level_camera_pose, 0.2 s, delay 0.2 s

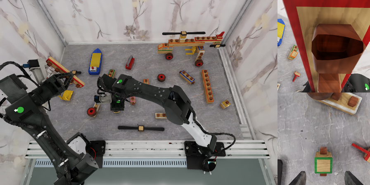R -147 801 341, -28 96 -2, -10 0 100, 57. L -290 519 348, 47 31 83, 72 -68 -16, 31. Camera 879, -2 88 47, 100 2 0
R463700335472596498490500600057 L428630337547531583572432484031

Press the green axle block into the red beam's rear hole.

R464701335474597497490500600057 L428630337547531583572432484000
